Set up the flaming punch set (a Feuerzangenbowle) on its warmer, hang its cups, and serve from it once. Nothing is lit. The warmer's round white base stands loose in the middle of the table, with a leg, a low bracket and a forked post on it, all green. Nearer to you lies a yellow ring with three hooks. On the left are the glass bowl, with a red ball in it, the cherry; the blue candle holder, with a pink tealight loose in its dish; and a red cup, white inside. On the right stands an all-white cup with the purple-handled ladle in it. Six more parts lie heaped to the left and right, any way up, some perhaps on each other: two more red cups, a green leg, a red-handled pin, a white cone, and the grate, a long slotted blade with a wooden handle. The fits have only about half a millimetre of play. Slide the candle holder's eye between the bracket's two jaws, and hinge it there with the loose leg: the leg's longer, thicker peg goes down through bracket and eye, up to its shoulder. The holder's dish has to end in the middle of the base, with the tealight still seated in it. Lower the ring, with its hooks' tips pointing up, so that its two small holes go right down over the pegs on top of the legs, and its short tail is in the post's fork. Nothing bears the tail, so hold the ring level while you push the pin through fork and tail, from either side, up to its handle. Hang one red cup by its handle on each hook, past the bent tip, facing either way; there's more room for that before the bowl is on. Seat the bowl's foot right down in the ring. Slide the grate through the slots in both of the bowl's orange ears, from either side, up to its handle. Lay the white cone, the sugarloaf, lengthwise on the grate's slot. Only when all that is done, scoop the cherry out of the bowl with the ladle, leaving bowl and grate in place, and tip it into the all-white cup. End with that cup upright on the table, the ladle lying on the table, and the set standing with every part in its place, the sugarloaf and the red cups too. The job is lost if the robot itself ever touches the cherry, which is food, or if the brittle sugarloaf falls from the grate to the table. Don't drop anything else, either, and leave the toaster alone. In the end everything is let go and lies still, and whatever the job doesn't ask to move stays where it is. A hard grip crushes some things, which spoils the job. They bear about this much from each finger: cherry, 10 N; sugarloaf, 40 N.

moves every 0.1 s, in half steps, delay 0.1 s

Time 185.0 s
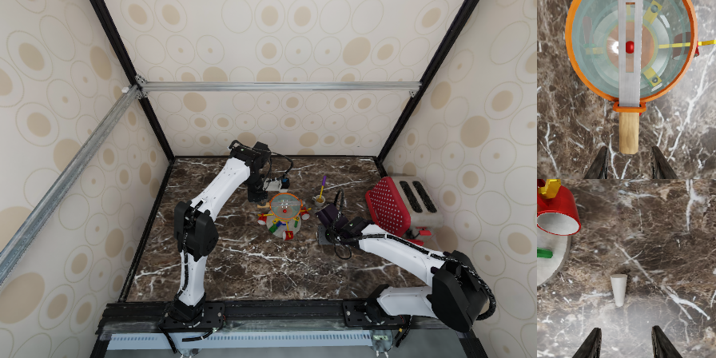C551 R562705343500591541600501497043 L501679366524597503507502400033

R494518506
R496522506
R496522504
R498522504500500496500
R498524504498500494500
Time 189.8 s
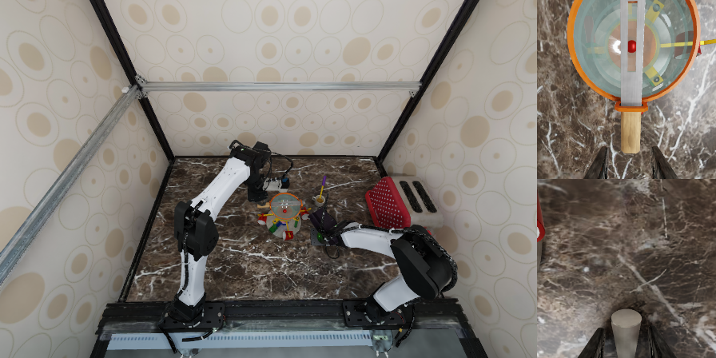C551 R560722349502592540600499499037 L501679367523597504507502400033

R500496502500500500494
R500496502500500500494
R500496502500500500494
R500498500500500500494
R502500498500500500494
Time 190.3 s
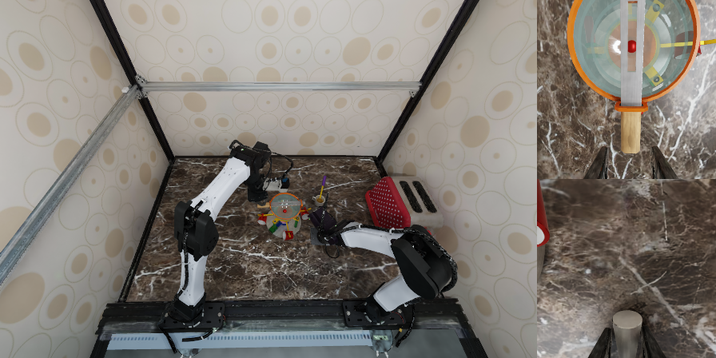C551 R560721350502592540600499499025 L501679367523597504507502400033

R502500498500500500494
R500500500500500500494
R500500500500500500494
R500500500500500500495
R500500500500500500495
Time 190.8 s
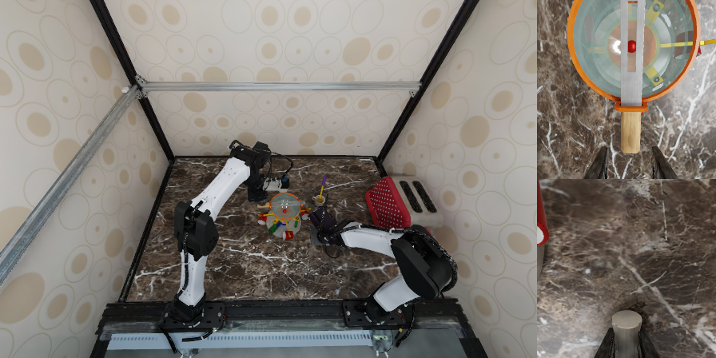C551 R560721350502592540600499499019 L501679367523597504507502400033

R500500498500500500507
hold
hold
hold
R507474485494496494500 L486486501506488496500
R514448471487490489500 L474472504509476491500
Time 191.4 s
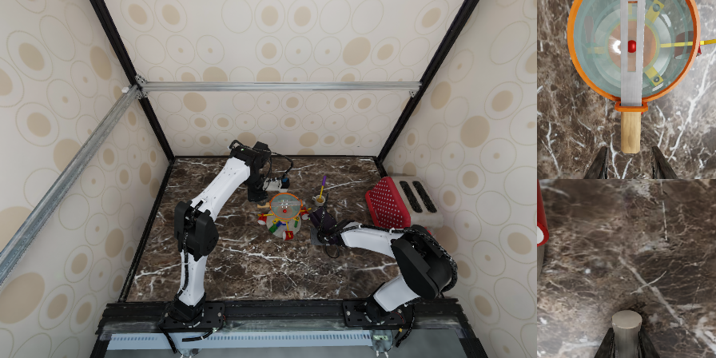C551 R560721350502592540600498499019 L501679367523597504507502400033

R514444471487490491500 L472470502509474491500
R505430482492480497500 L455466492511468489500
R499430486494470498500 L446474480511464489500
R493432491496466500500 L444484474507464491500
R492422495498458502500 L440486477509456489500
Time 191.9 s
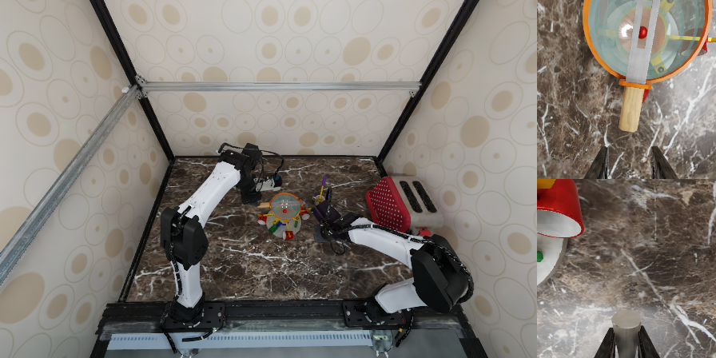C551 R561710347502593537600496507019 L496677365526596510520505402033

R493422492498452502500 L440490479511452489500
R493420491496446502500 L434498475511446489500
R491422489496442504500 L432494479513444489500
R489426487496440502500 L434496483515442489500
R487432487496438502500 L434498483513442489500
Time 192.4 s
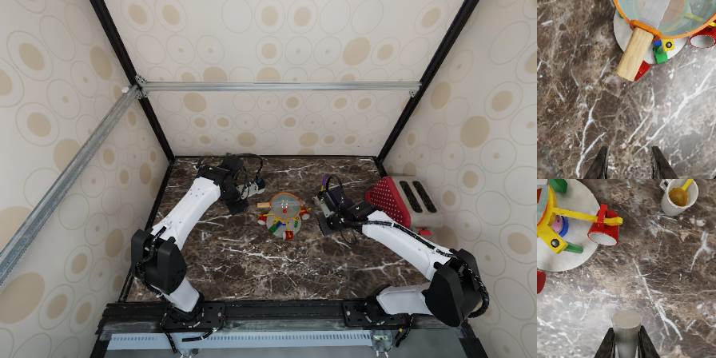C551 R561693349489592537594497535019 L482677357527594520549505413033

R479434490498438502500 L434500483513442489500
R475434492498440504500 L433500485513440489500
R466442497498440504500 L432502483513440491500
R460450501496440504500 L432502483513442491500
R450464504494440502500 L432504481513442491500
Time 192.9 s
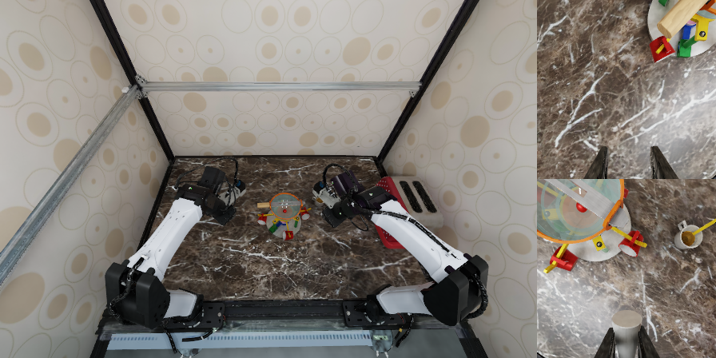C551 R557678351476591533577497564019 L470679351524591533576504435033

R444468506494440502500 L430504479513442491500
R439476509496440504500 L428506478513444493500
R439480511496440504500 L426506476511446493500
R435488509496440504500 L426508474511450493500
R429492510494438504500 L426510474512452495500
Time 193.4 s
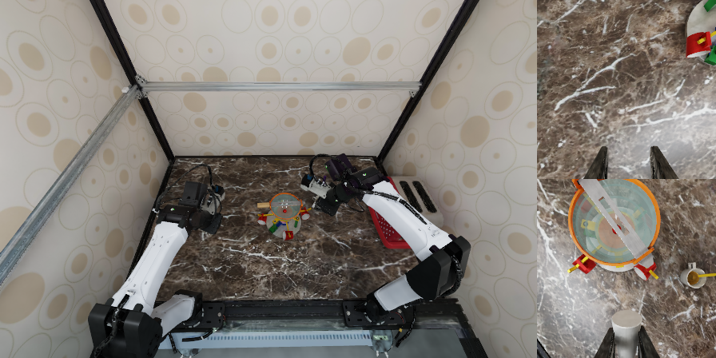C551 R550672355468592525555497583019 L459680346517588544592502460033

R426500508492438505500 L432510475510460497500
R426502506492438503500 L436510479510464497500
R424506506490440503500 L455506488508476499500
R422508504490442503500 L473506494506486502500
R419512512492448505500 L488504501504494502500
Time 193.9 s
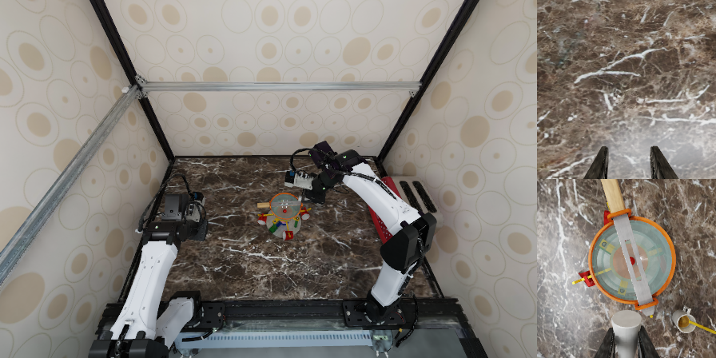C551 R536670363462592511520496598019 L447681340509586551599499484033

R423514514494456506500 L492506501502494502500
R433514513494464506500 L492506501502494502500
R450526504494476506500 L492506501502494502500
R465536495492484505500 L492504501
R473542490492488505500 L494500500
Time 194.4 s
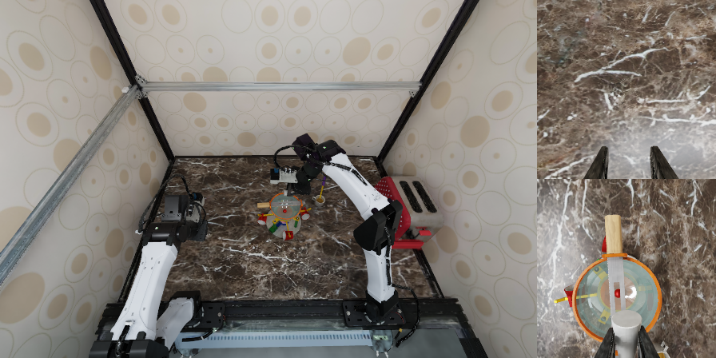C551 R525672370460591505499494600019 L447682340509586551599499486033

R471540494494492506500 L494498502
R473532494494492506500 L496498502
R475526494494494506500
R479524490494494506500
R481530487492494505500
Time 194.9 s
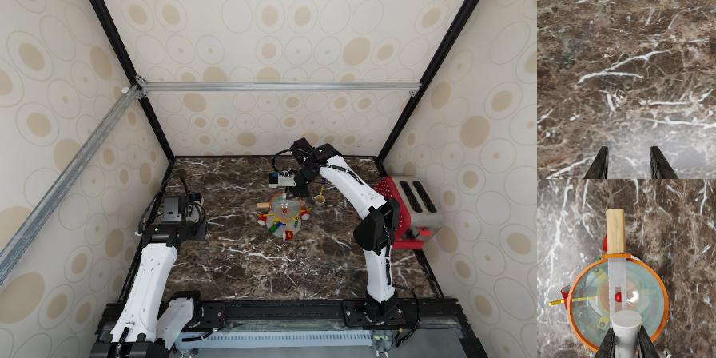C551 R524676370460592503497495600019 L446681341507585552599500487033

R483528485492496505500
R483522487494496506500
R483518485494496506500
R483508487494496506500
R481498487497496508500
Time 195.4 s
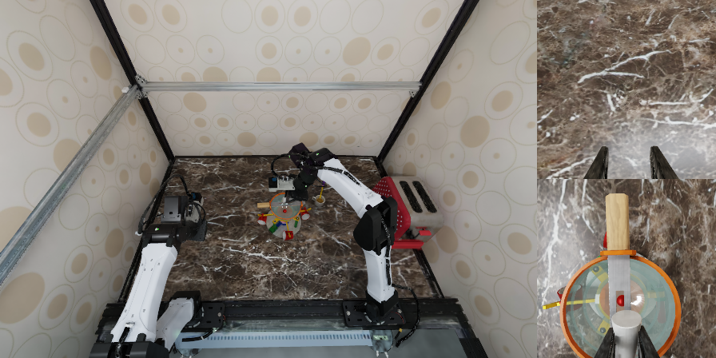C551 R524682369462592501497498600019 L446681341507585552599500487033

R481496487497496508500
R481496487497496508500
R483496487497496508500
R485496487496496506500
R491496491496498504500
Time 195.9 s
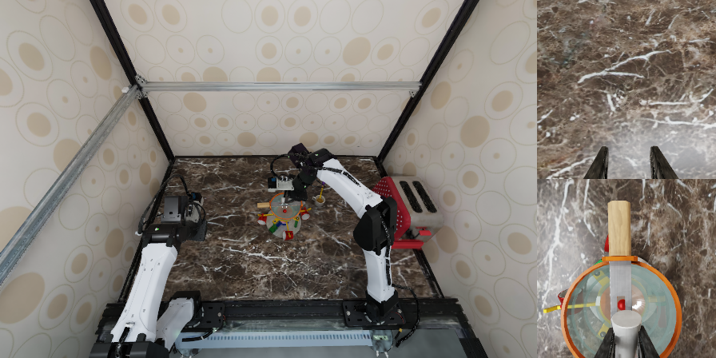C551 R523682369460592500496498600019 L446681341507585552599500487033

R496496494
hold
hold
hold
hold
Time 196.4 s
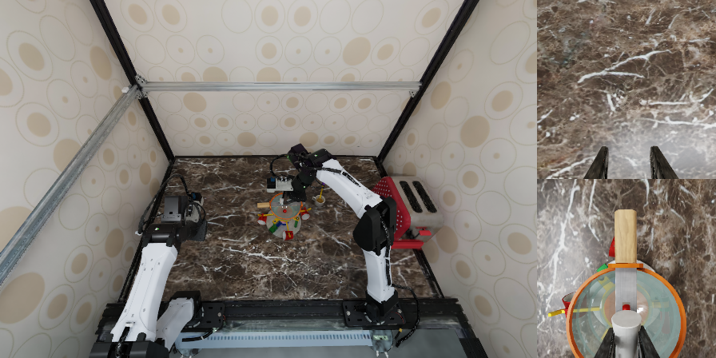C551 R522682368458591498495499600019 L446681341507585552599500487033

R504502500
R504504502502502498500
R504508502
R504506502
R502504504
R502502506
R502502506
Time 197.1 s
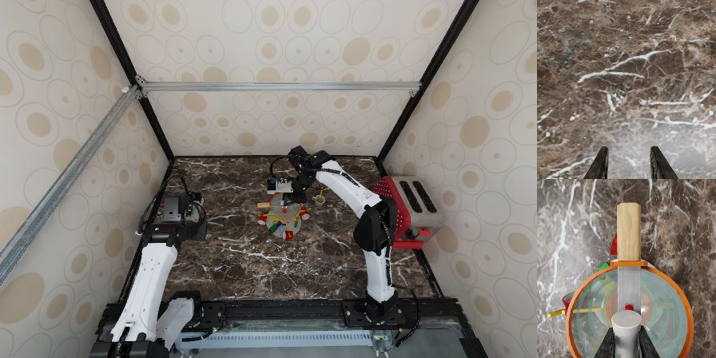C551 R522684367459591497495501600019 L446681341507585552599500487033

R502504506
R504504504
R504506504502502498500
R504506504
R504504504
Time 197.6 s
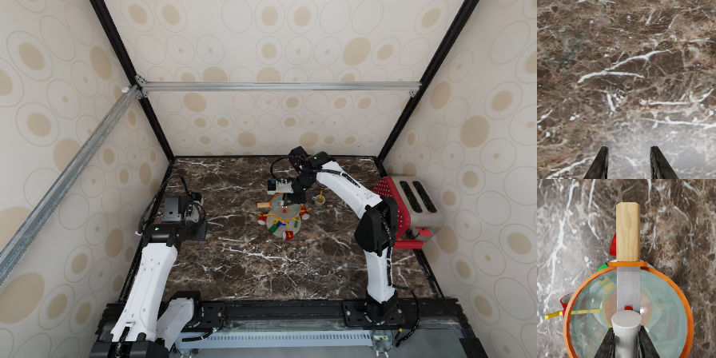C551 R522685367458591498495500600019 L446681341507585552599500487033

R504506504
R504504504
R504504504
R504506504
R504504504
R504504502
R502504502
R502504502
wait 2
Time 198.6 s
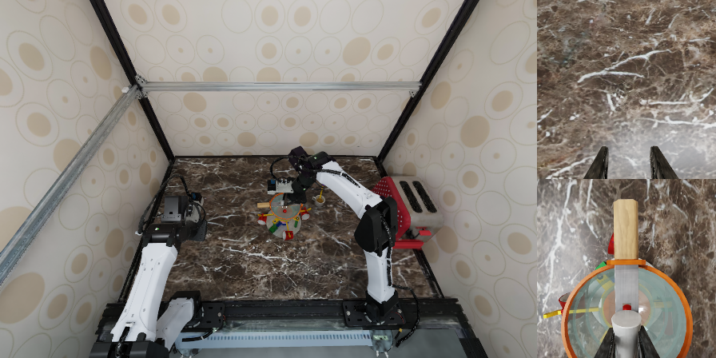C551 R522685368459591499496499600019 L446681340507585552599500487033

hold
hold
R500502500500500498514
hold
R500502498500498500496
R498502498500498500494
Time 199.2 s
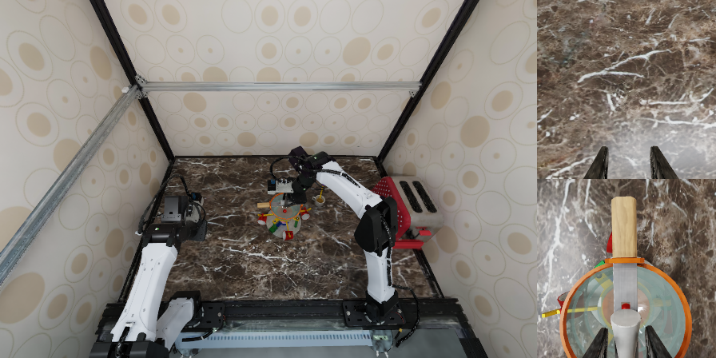C551 R523685368460592500496499600030 L446681340507585552599500487033

R498502498500498500495
hold
hold
hold
hold
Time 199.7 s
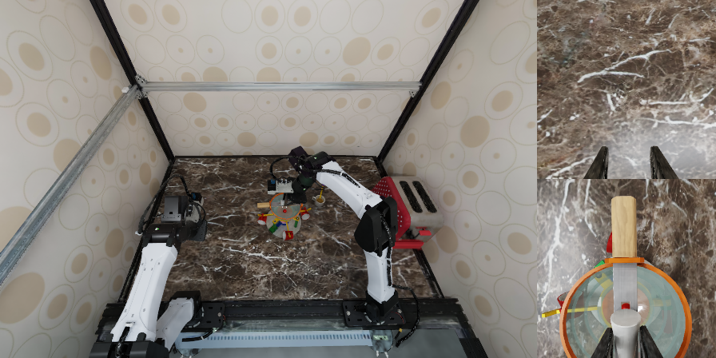C551 R523685368460592500496499600023 L446681340507585552599500487033

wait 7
R500502500500500500513
R500502500500500500513
R500500500498500500507
hold
hold
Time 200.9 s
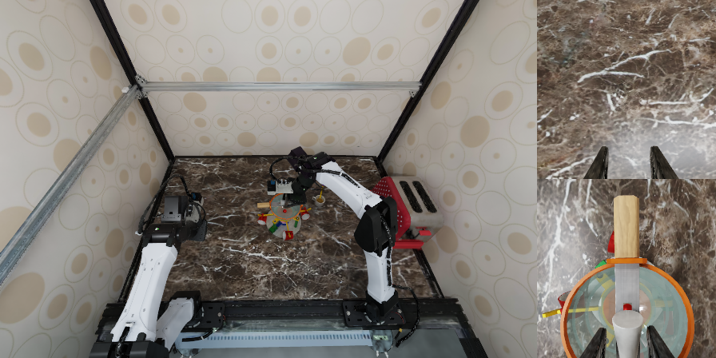C551 R523685368460592499495499600035 L446681340507585552599500487033

R498498502
R500492500 L500480502502500500517
R504488498498500500500 L498462506504500500517
R508478495496500498500 L498480504504500500508
R510472495 L500508500502500500500
R515466491494502496500 L500522494
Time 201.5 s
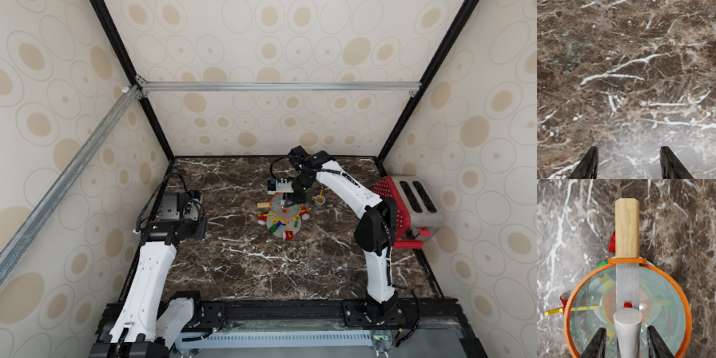C551 R523683368460592499495499600035 L446679341507585553599500487050

R521464484492502495500 L500518496
R514448503498506504500 L500504502
R506436522507510513500 L500500504
R502448524507508515500
R528474530501520516500
